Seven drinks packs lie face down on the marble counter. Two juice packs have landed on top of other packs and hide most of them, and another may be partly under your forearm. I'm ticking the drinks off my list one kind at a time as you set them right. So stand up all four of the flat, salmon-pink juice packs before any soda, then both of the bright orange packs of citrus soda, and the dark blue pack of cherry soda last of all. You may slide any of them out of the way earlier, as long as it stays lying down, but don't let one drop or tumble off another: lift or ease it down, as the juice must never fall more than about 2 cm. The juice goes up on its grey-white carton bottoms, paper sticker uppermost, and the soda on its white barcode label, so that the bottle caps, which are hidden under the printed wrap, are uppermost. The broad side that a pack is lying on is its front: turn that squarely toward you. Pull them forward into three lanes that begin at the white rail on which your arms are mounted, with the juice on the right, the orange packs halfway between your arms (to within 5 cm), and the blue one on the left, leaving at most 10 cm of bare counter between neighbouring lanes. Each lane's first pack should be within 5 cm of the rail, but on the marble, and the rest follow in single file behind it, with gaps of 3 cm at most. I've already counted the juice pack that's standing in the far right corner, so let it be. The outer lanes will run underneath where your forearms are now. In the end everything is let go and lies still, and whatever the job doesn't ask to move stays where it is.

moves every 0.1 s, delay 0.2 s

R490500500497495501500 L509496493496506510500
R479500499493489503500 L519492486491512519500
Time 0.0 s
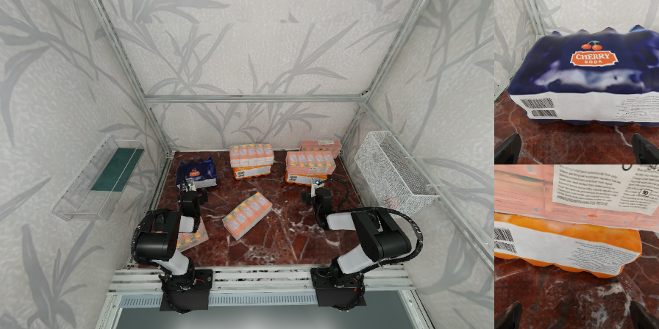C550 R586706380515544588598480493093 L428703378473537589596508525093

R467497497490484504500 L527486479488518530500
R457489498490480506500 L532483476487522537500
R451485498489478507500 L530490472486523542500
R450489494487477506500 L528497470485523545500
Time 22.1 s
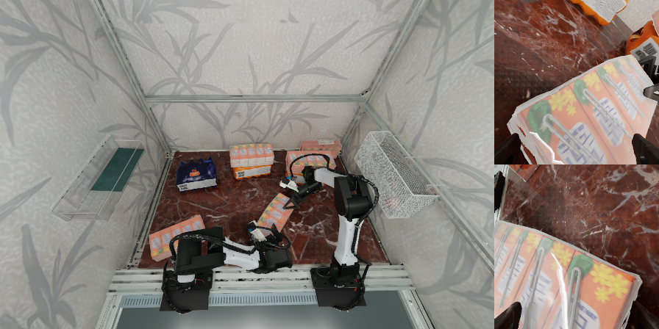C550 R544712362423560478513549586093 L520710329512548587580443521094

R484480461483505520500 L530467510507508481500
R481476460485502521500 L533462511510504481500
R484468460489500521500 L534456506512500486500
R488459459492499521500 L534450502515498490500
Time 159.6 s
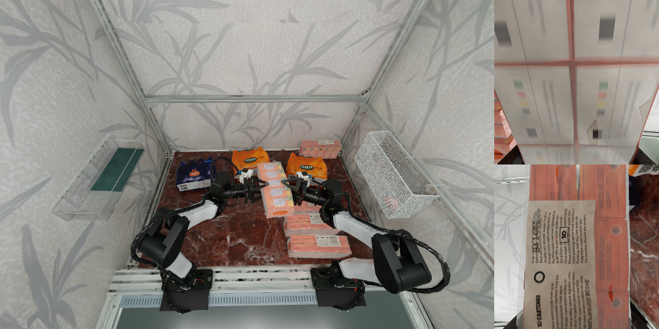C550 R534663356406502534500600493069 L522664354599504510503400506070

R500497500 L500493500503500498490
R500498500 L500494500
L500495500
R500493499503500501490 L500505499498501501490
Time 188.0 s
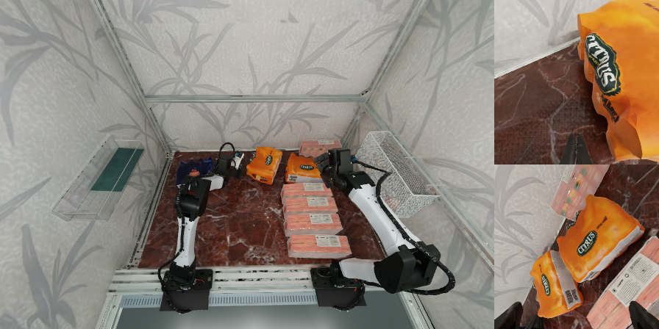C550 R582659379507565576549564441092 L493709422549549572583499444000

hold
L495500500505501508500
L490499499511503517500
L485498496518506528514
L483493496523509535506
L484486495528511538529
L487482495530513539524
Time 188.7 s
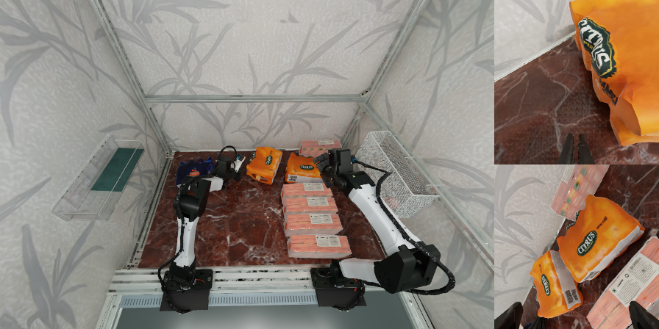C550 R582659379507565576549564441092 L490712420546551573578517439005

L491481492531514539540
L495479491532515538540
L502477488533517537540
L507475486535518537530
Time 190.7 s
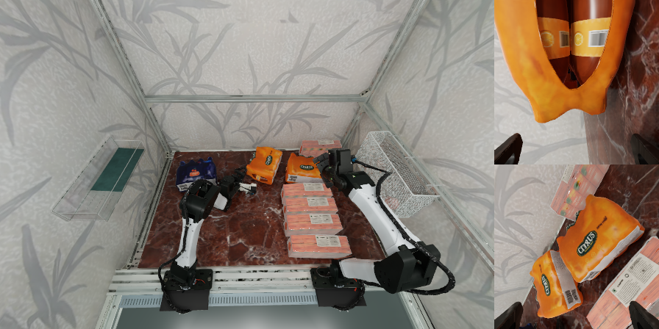C550 R582659379507565576549564441092 L496711409545523586489597480092

L502498501
hold
hold
hold
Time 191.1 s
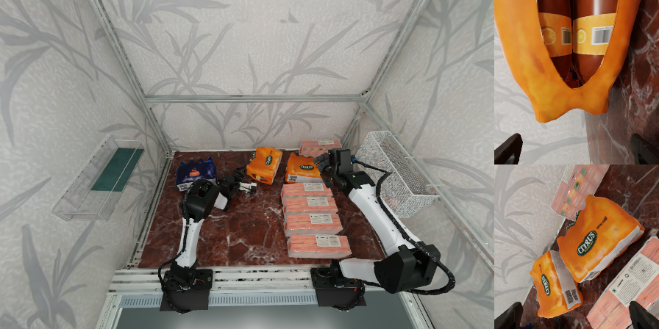C550 R582659379507565576549564441092 L496710410544522587489598481092

hold
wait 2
L501500505
L503500510
L506501514
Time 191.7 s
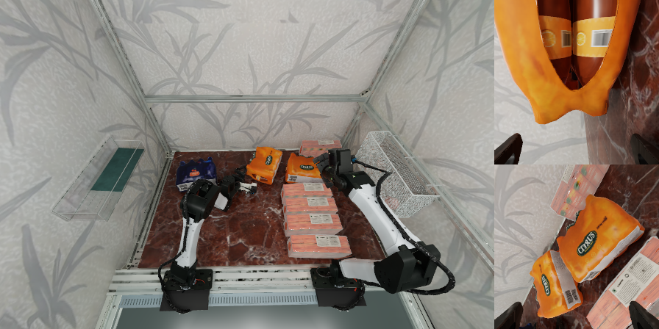C550 R582659379507565576549564441092 L496710410544522587490598481092

L507504515
L507508515497499501500
L508510515496499502500
L509510514496500502500
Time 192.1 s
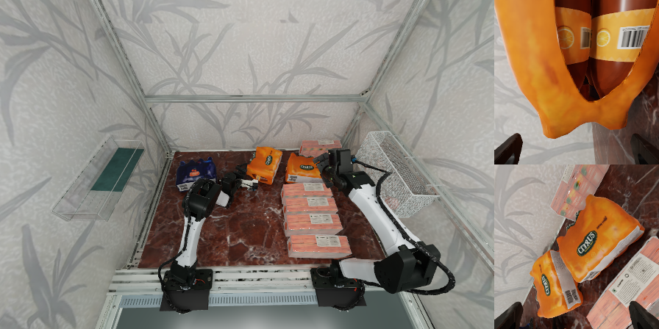C550 R582659379507565576549564441092 L498708415545518588491598484092

L508510513496500502500
L508507510497501501500
L510505505497501501500
L511503501
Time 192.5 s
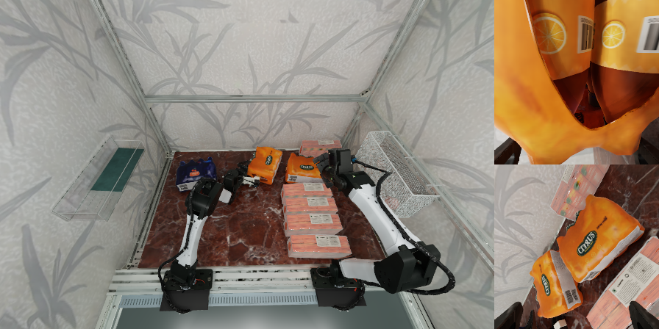C550 R582659379507565576549564441092 L500710420543520588491598482092

L511503499
L511502499
L511501499
L511501499
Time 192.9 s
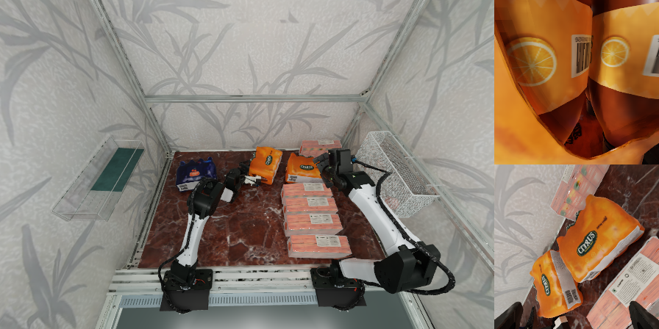C550 R582659379507565576549564441092 L502711421543521588490598481092

L509500499
L507500499
L506499500
L505499500
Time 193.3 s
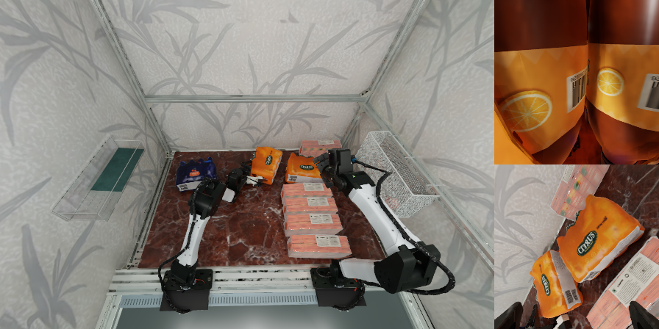C550 R582659379507565576549564441092 L505711421543522587490598481092

L504499500500501500460
L504499499500501500460
L504499499500501500460
L504498500500501500460
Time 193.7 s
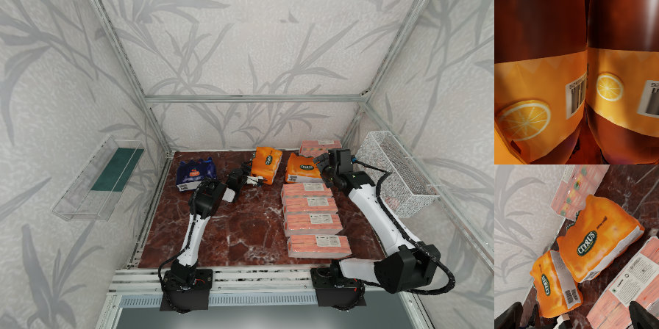C550 R582659379507565576549564441092 L505711421543522587490598480090

L503499500500501500460
L503498500
L503499499
L503499500
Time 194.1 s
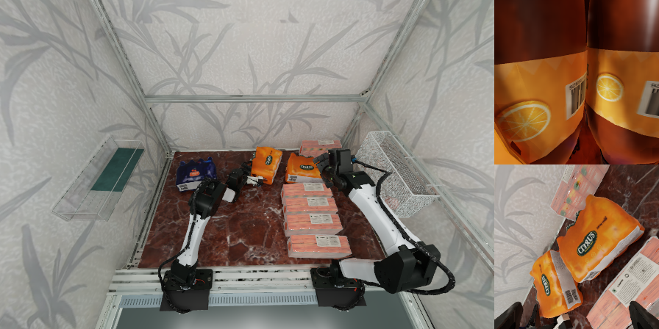C550 R582659379507565576549564441092 L505711421543522587490598480089

L503498500
L503499500
L503498500
L503498500
L503499500
L503498500
L489503497499496501490
L474507495497492502490
L461512493496488503490
L454513485496486503490
L452514478495486504490
L450514475495485505490
L451515474494484505490
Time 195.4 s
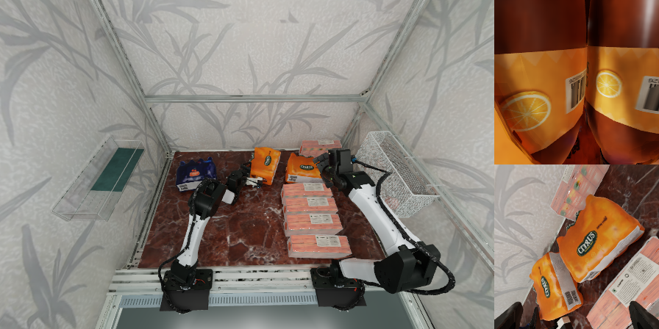C550 R582659379507565576549564441092 L503711418541521589492598481088

L453515472494484505490
L454515471494483505490
L456515469494483505490
L457516468494482505490
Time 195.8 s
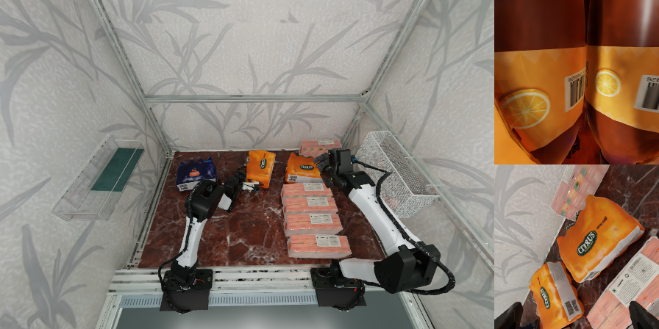C550 R582659379507565576549564441092 L496711410534521592493598481088

L459516466494482506490
L460516465494482506490
L462516463494482506490
L464516462494482506490
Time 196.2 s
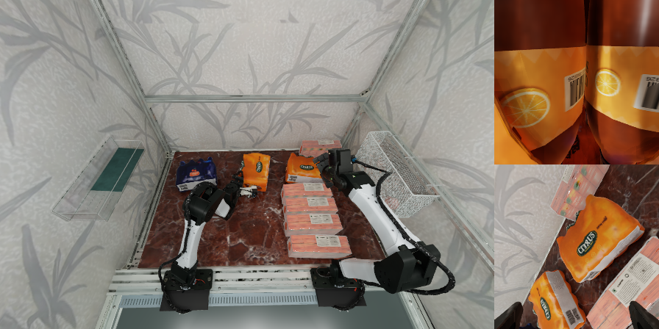C550 R582659379507565576549564441092 L491711402525520595495598480088

L464516461494481506490
L465515461494481507490
L467515460494481507490
L468514459495481507490
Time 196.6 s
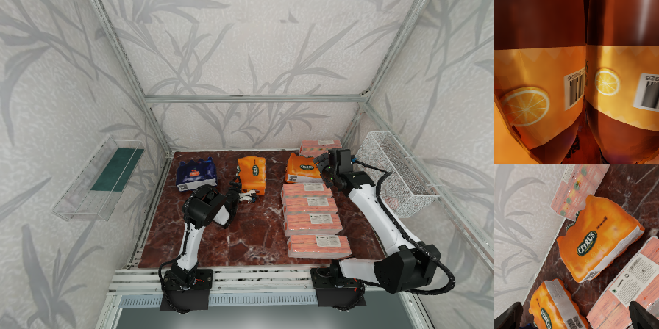C550 R582659379507565576549564441092 L487711393514520597497598480088

L470514458495481507490
L471513457495481507490
L474512457495482508490
L475510457495482508490
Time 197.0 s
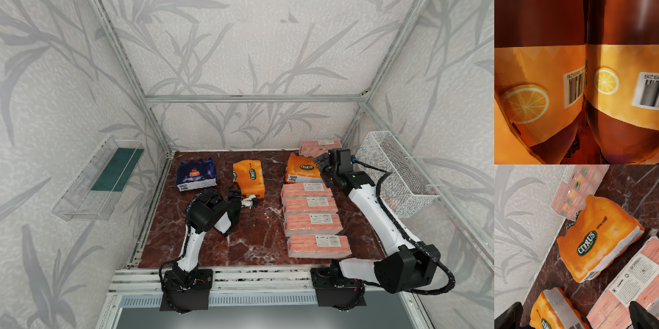C550 R582659379507565576549564441092 L485711384502520598500598480088

L477509457495482508490
L479508458496483508490
L479508467496486508490
L479507471496487508490
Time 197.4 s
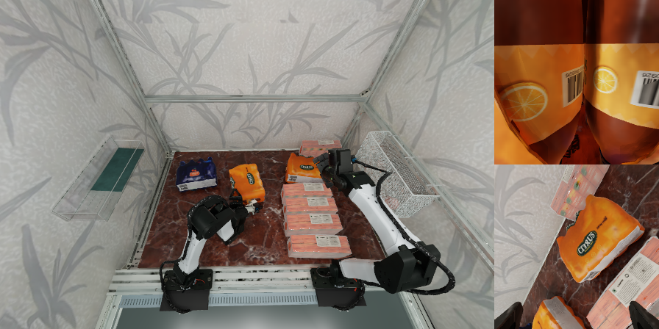C550 R582659379507565576549564441092 L484711373489519598502598481088

L480506473496488508490
L481505473496488508490
L481505475497489508490
L481505481497490508490
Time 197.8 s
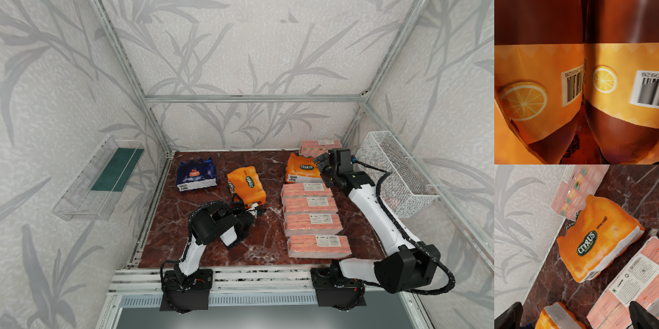C550 R582659379507565576549564441092 L485711367482519596503598481088

L480505485497492508490
L480504487497493508490
L480504488497494508490
L480504489497494508490
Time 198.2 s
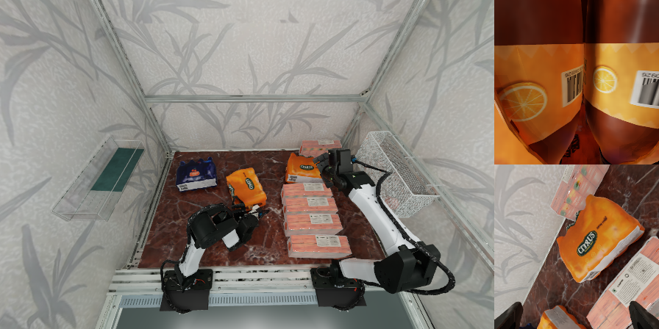C550 R582659379507565576549564441092 L485711364478519596504598481088

L481503491497494507490
L483503492497495506490
L485501494498496504490
L487500496499496503490
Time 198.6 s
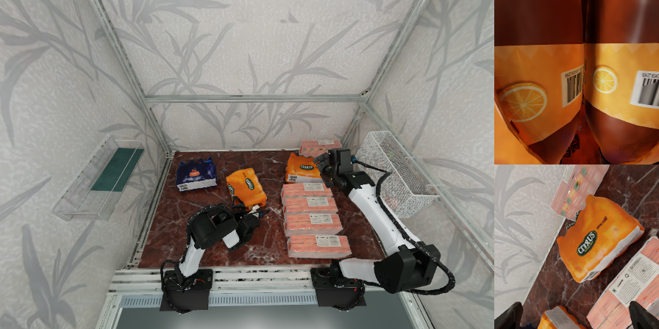C550 R582659379507565576549564441092 L485711364477520595504598481088

L487499497499497502490
L487499497499497502490
L487499497499497503490
L487499497499497503490
L487499497499497502490
L487499497499497502490
L487499497499497502490
L488499496499497503490
L490500496499497503490
L491500497499497502490
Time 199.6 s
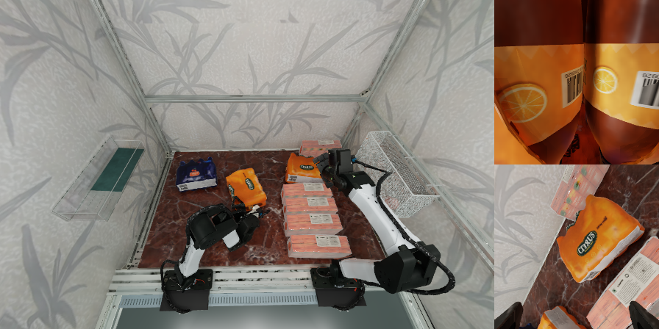C550 R582659379507565576549564441092 L485711363477520595505598481088

L491500497499497502490
L492500497499498502490
L492501498500498503490
L493501498500498502490
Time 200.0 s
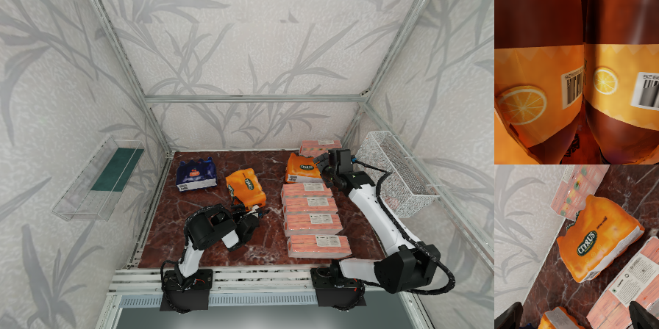C550 R582659379507565576549564441092 L485711363476521595505598480087

L493501498500498502490
L494501499500498502490
L498500500500499501490
L502500502501500500490
L502499502
L502498501
L502498502501500500514
L502497502501500500505
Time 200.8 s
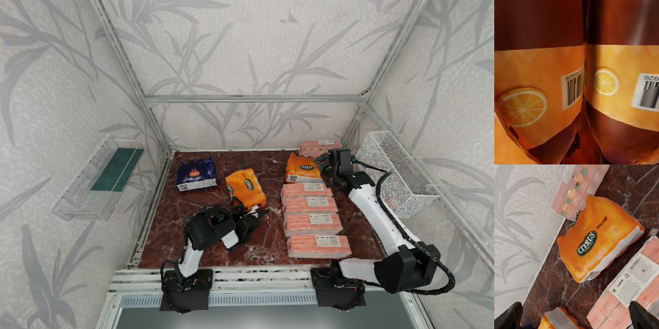C550 R582659379507565576549564441092 L484711363476521595505598480087

L503495495501500500506
L505493487
L506489477
L509486470
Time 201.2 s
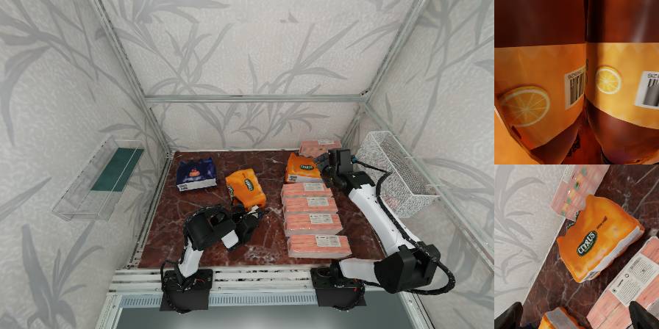C550 R582659379507565576549564441092 L484711362476521595504598479092

R493503498499497495500 L504482468501498498500
R486506496499493491500 L497479469501497497500
R470513491497486480500 L480480480499494498500
R455521486495479470500 L469482489497493498500
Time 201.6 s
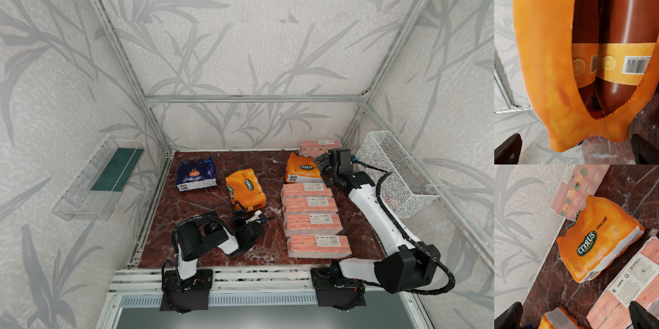C550 R581659379507565576550564441092 L487705353479521596507598481092

R448528482495475463500 L462483497496491498500
R450532482495474458500 L457484500495490498500
R453533482497475455500 L456485504493489497500
R453531482499474454500 L457485505492489496500
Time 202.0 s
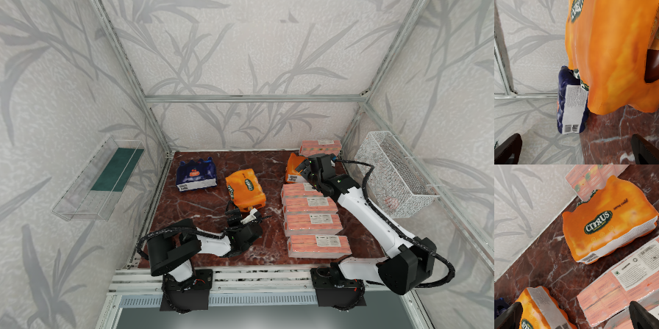C550 R564664374504565576577546456092 L480695350475522594519597483092

R452530480502473453500 L460484506491490495500
R453528480503473453500 L464482508491490493500
R454528479505473453500 L466479508492491491500
R454527478506473453500 L465479508492491490500
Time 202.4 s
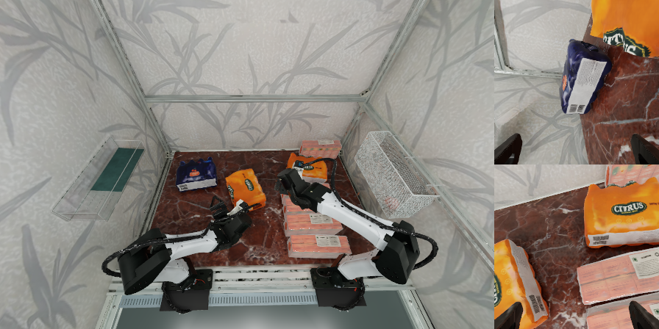C550 R544673367506564577599508486092 L465687352463527589530594484092

R454528477508473453500 L465479506492492490500
R453528477509473453500 L466478505492492489500
R454530479511475454500 L468477504493493489500
R454529482512476455500 L469477503494493488500
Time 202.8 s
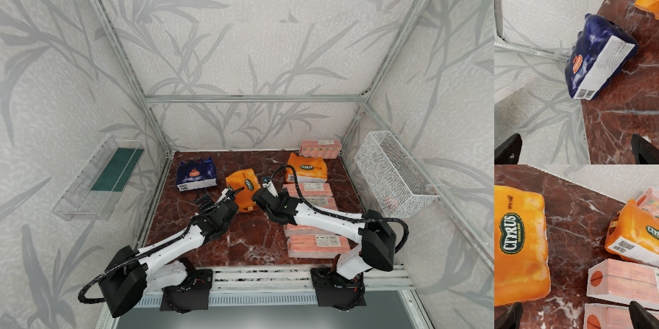C550 R525682359505558582592465519092 L451678354455534583544589488092

R452527486515478456500 L469477502494493488500
R449524489517479457500 L469476502495494487500
R443522493520482457500 L468475501496494486500
R439521496522484457500 L467473500497494485500
